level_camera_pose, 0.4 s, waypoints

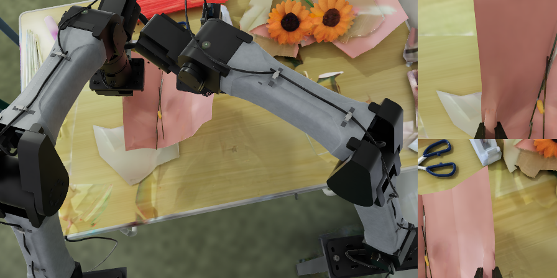R -9 650 384, 8 85 52, 99 -3 -11, 8. L -194 736 390, -5 99 9, 100 5 1, 8. Camera 852, -2 93 36, 100 2 0
R498663346508585552599497489008 L451684348495599509600505501008

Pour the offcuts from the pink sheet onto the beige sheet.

R498665347512585552599493489002 L450683347494599510600506503002
